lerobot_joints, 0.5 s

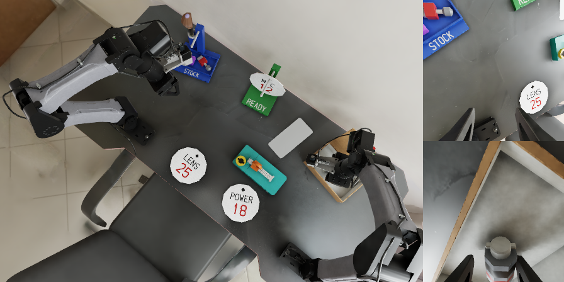R joints 23 109 72 -53 6 -84, 312 -279 27, 1 -8 -100, 95 30 -1, 47. L joints -16 56 57 -73 17 -2, 169 306 179, 19 -34 -92, -31 -91 28, 49. Camera -6 7 952, 15 12 -98, 63 -78 0
{"right_j1.pos": 23.1, "right_j2.pos": 109.3, "right_j3.pos": 72.1, "right_j4.pos": -53.1, "right_j5.pos": 5.5, "right_j6.pos": -84.5, "right_grip.pos": 51, "left_j1.pos": -16.2, "left_j2.pos": 56.2, "left_j3.pos": 56.9, "left_j4.pos": -73.2, "left_j5.pos": 16.7, "left_j6.pos": -1.9, "left_grip.pos": 53}

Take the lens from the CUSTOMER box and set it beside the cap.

{"right_j1.pos": 23.3, "right_j2.pos": 109.3, "right_j3.pos": 71.6, "right_j4.pos": -51.5, "right_j5.pos": 5.6, "right_j6.pos": -84.0, "right_grip.pos": 52, "left_j1.pos": -16.2, "left_j2.pos": 56.2, "left_j3.pos": 56.9, "left_j4.pos": -73.2, "left_j5.pos": 16.7, "left_j6.pos": -1.9, "left_grip.pos": 54}
